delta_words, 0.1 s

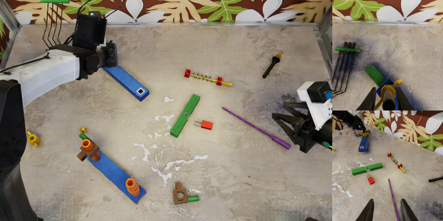R 262 536 283, -59 42 69, 76 1 65, 37. L -194 622 535, -1 71 70, 100 -1 2, 30. Camera 720, -1 88 48, 100 1 0

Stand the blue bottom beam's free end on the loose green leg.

R right 0 open 1 L right 1 down 9 away 5 cw 1 tipleft 1 close 1
